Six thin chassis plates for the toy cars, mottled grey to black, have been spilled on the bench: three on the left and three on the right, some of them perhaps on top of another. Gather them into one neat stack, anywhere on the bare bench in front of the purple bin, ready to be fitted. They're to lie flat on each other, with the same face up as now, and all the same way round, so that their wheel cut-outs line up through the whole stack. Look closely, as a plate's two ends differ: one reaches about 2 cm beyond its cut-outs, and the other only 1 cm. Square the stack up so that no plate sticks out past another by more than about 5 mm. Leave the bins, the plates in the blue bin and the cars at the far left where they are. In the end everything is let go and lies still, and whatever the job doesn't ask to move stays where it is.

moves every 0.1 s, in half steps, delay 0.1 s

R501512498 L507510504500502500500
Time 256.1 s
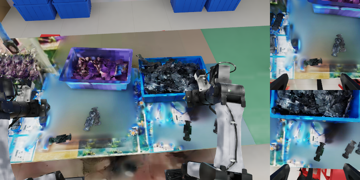C556 R565660346496588547599498513092 L393658331494587550600502508092

R504524497 L513520506500506500500
R508548493496506500500 L525540512496510500500
R510556489496510498500 L537546520495512502500
R516576486493516496493 L551564527490516502494
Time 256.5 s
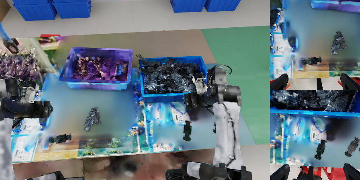C556 R565668344495591540599500513092 L396664331497589545600501504092

R522592486487522496493 L557580535486516502494
R527612486482528496491 L563600540481514502492
R530622488482530496495 L565614545479514503495
R532628489481532497493 L566618548479512505493
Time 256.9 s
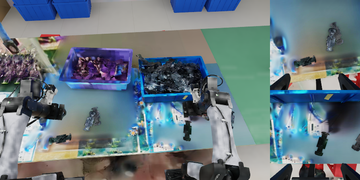C556 R566689339498597525600501505082 L408681335502595532600501490083

R535630493481532497495 L563616549479510505495
R532630498479532498492 L563616549481508506493
R530636499476532499494 L562620546479508505495
R524616501480528499494 L560622541479506507493
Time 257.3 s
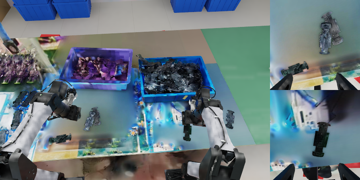C556 R570712335500600509600501491072 L419702341502598518598501482074

R521598503485524499500 L557622539479504507495
R517568506492518498500 L543608530480500508495
R514552507494516499500 L531592522481498506500
R512534504496512498500 L517564515488496505500
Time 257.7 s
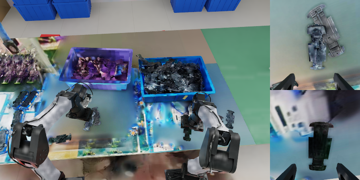C556 R571726335500600502599501483070 L427721344499600504597502478068

R509526500496508498500 L510544512494496504500
R505516494496506498500 L505524512
R506510492496506498500 L504518506
R505508489495506497500 L502514501
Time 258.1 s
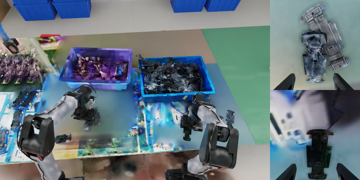C556 R572728337500600502598501482070 L428726347499600504598502479068

R505506489495506497500 L500512496495498502500
R504506487494506499500 L500510491494498504500
R504506487494504499500 L501510489494500504500
R504506487494504499500 L501508489494500504500
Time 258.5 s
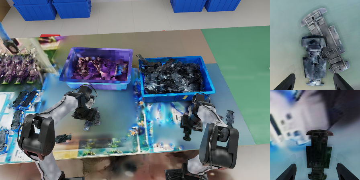C556 R572728337500600502598500481070 L429727348499600504598502479068

R504506487494504499500 L499508488494500504500
R504506487494504499500 L499508488492500503500
R504506487494504499500 L499508488492500503500
R504506488494504499500 L498508490494500504500
R503504490496504498500 L500508491494500504500
R500502491 L498508490494500504500
R501502494 L498508490494500504500
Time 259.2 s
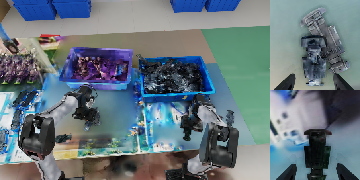C556 R572729336500600501598500480070 L429727347499600504598502479068

L498506490494500504500
L498508490494500504500
L500508491494500504500
L500508491494500504500
L500508491494500504500
L500506491494500504500
L500506491495500502500
L500504491
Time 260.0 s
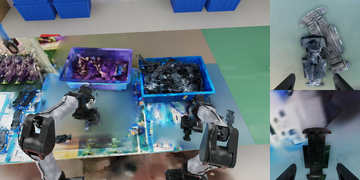C556 R572729335501600500598499479070 L429727347498600504598502479068

L499502493
L499502493
L499502493
L499502493
L499502493
R502502501 L498508495495498497500
R504504502 L496512498494496495500
R504508502 L498514499494496495500
R504512502 L500512500496498494500
R501516503 L502510501498498495500
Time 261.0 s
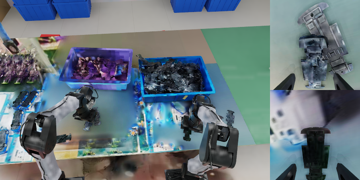C556 R573729335501600500598499479070 L428729347498600501598503479068

R501518503 L501510503499498493500
R502518505497498501500 L502514501499498493500
R502516505 L500518500498498495500
R500514504 L501520498
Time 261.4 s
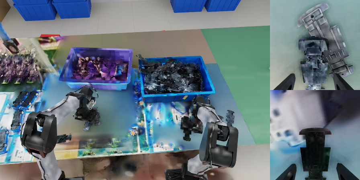C556 R573732335501600499598499479070 L429731347498600501598502479068

R501510503 L499522497498498495500
R501508503 L500520496496498496500
R501508503 L499518493496498496500
R501506503 L499516493496498496500
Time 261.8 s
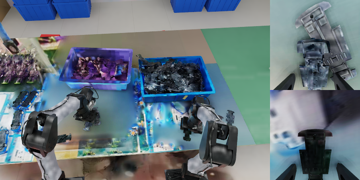C556 R573732335501600500598499479069 L429732347498600501598502479068

R501506503 L499516493496498496500
R501506503 L499516493496498496500
R501506503 L499516493496498496500
R501506503 L499516493495498497500
R501506503 L499516493
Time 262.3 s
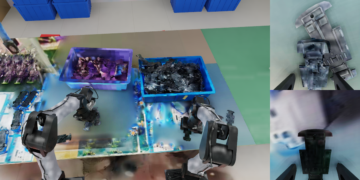C556 R573732335501600500598499479069 L429732347499600501598501479068

R501506503 L499516493
R501506503 L499514493
R501506503 L499514493495500497470
R501506503 L499514493495498497470
R501506503 L494514495496500503484
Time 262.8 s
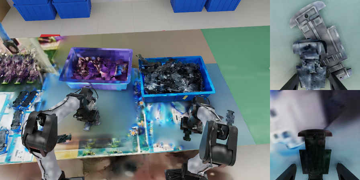C556 R573732335501600500598499479069 L430732347502600500598498479045

R501506503 L491514496496500503493
R501506503 L491514496496498503493
R501506503 L491514496496498503493
R501506503 L493498501501500503490
R501506503 L494484508506500501490
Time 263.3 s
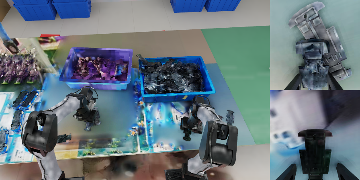C556 R573732335501600500598499479069 L430732347502600500598498479045

R501506503 L496468513512498499490
R501506503 L497452521518498500490
R501506503 L497454521518500500490
R501506503 L497454521516500499490
R501506503 L496458518516500499490
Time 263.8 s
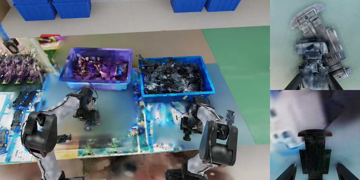C556 R573732335501600500598499479069 L430731347502600501598498479045

R501506503 L497462516514498498490
R501506503 L497462516514498498490
R501506503 L497462514513500500490
R501506503 L496462513513500500490
R501506503 L496462513513498500490
R501506503 L496462513513498500490
R501506503 L496464513513500500490
R501506503 L496464513513500500490
R501506503 L496464513512500499490
R501506503 L496464513512498499490
R501506503 L496464513513498500490
R501506503 L496464513513500500490
R501506503 L496464513513500500490
R501506503 L496464513512498499490
R501506503 L496464513512498499490
R501506503 L496464513512500499490
R501506503 L496464513513500500490
R501506503 L496464513512500499490
R501506503 L496464513512498499490
R501506503 L496464513512500499490
R501506503 L496464513513500500490
R501506503 L496464513513500500490
R501506503 L497452519517498497490
R501506503 L498440521521500497490
R501506503 L498426526524500496490
R501506503 L499418529527500495490
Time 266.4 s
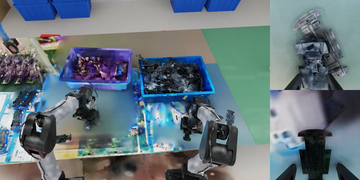C556 R573732335501600500598499479069 L430728349503600505598498479045

R501506503 L502418523524500496490
R501506503 L505418521519500498490
R501506503 L524420514514524498490
R501506503 L542422505509548500504
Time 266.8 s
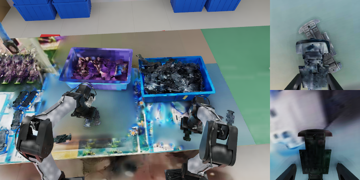C556 R573732335501600500598499479069 L431723351504599511598498479045

R501506503 L563434491504590502490
R501506503 L579448481500620504493
R501506503 L584470474495640506493
R501506503 L584492470491650509493
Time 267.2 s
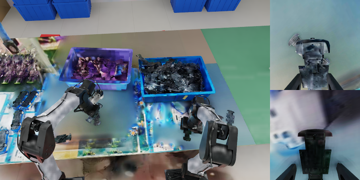C556 R573732335501600500598499479069 L439715352507599513582502443045

R501506503 L581508466490654511490
R501506503 L579508466491656509490
R501506503 L577510466494656508490
R501506503 L573514469496654509490
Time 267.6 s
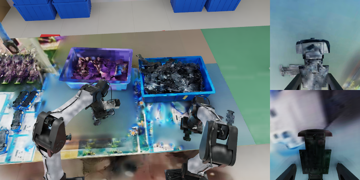C556 R573732335501600500598499479069 L450719350506600504523503403045

R501506503 L561528472499650511490
R501506503 L550538476502648510504
R501506503 L528538485504632511500
R501506503 L517536497508618506490
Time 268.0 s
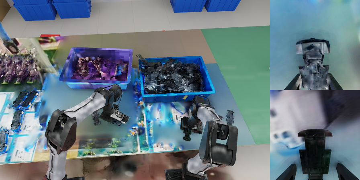C556 R573732335501600500598499479069 L460725347504600499453501412045

R501506503 L507530504507590504490
R501506503 L501528503505568503490
R501506503 L502520501503544504490
R501506503 L501516498503528504490
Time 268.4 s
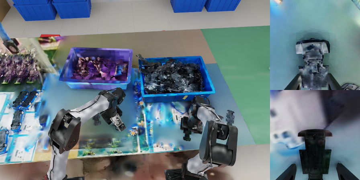C556 R573732335501600500598499479069 L461730348502600501420502440045

R501506503 L500510496501518503504
R501506503 L498506495499512502500
R501506503 L498502495499508502490
R501506503 L498502495499506502490
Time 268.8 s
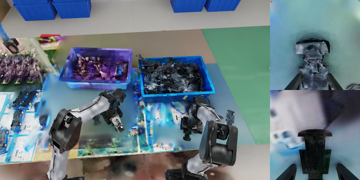C556 R573732335501600500598499479069 L461731349502600502417503444045

R501506503497498501469 L499500493499506502534
R501506503497498501469 L497500492498506504534
R499506502497498501484 L497500492498506504522
R498506504499498502494 L497500492498506504500
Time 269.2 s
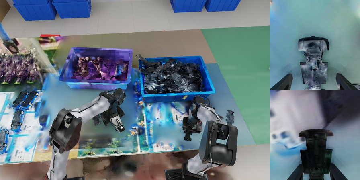C556 R573732335501600499598498479045 L461731349503600502417503444077

R498506504499498502494 L500484496502506501500
R498504504499498502494 L504468500506506496500
R500488513506498501504 L506442505512504493500
R504472524514498498500 L511420510519504489500
R506446538526498497500 L508404511516504490500
R508420551537498494500 L504400511515504492500
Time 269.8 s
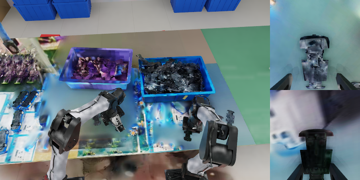C556 R573731335502600501598498479045 L462727350505600505417507445077

R493408541534492494500 L479406512509480495500
R475406528523486498500 L451412509504456500500
R430420510511470501500 L423422511500414500500
R388434496499456502500 L404428519499382502500
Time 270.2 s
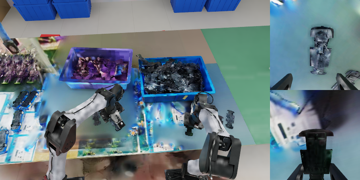C556 R573721340504599515598499481045 L460721352506600508423510436077

R352450487495444502500 L396438520497360501500
R340458486493440501500 L397446518497350501500
R337464491493444501500 L399454515498346499495
R337470496491448500500 L402460514496344498495
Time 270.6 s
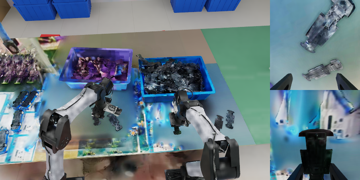C556 R545714338498599514598499518045 L444718356498600507488507401076

R338484503488454496500 L402466514497344496495
R338492503487458496500 L404472518497342496500
R340496504489464495500 L408484515497342496500
R341496506489468495500 L411492514496344494500
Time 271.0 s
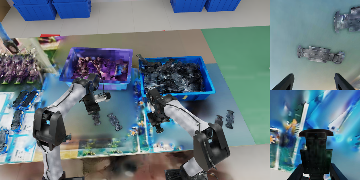C556 R518714340496600509590499544045 L430716360495600505561507421072

R341500506490474493500 L415504514497344492500
R342506509490478493500 L420512514495346491500
R347516507488484492500 L437514514498360490500
R353522508487486489500 L453514515500374491500
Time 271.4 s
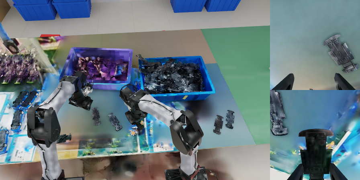C556 R493715343496600506583500556045 L419719362494600501597506475072

R381528506487492489500 L473512514504406493495
R408534501487496489500 L486512515505430494495
R450534493486500488500 L496512512505456494500
R469534491487502489500 L499514506503474495500
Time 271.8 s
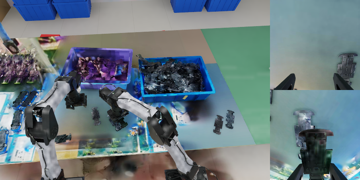C556 R471720348498600504580499560045 L414721365496600500597504523068

R485528486489500490500 L501510503502486496500
R489524481490498493500 L499506502502492496500
R492516480492498494500 L499502502500494496500
R494510481494498495500
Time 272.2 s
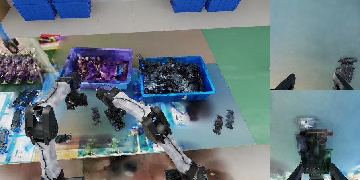C556 R469723348500600502581498559045 L414722366496600500596504528068

R493508483493498496500
R495508482493496496500
R495508482493496496500
R495508482493496496500
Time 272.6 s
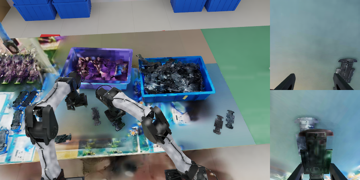C556 R469723348500600502581498559045 L414722366497600500596503529068

R495508482493496496500
R495508482493496496500
R495508484493496496500
R495508484493496496500
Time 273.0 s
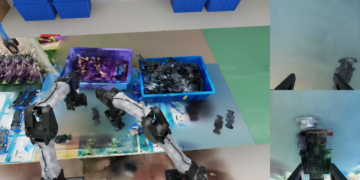C556 R469723348501600502581498559045 L414723366498600499596502529068

R497506487495498497500
R498504490
R499502493
R497502492
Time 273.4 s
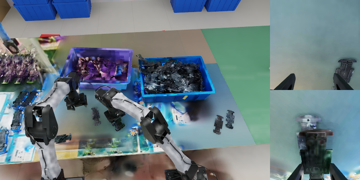C556 R469724347502600501580498559045 L414722366498600500596502529068

R497502492
R496502494
R496502494
R497502492
R497504492
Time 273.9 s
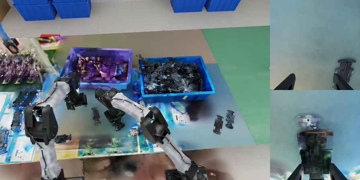C556 R469724347502600501580498559045 L414722366498600500596502529068

R497504492
R497504492
R497504492
R497504492
R498502495
R498502495
hold
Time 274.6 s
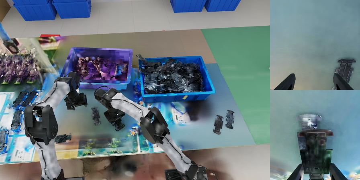C556 R469724347503600500580498560045 L414722366498600500596502529068

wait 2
R488506501
R480512504499502502500
R475520506
R477524502498504499500
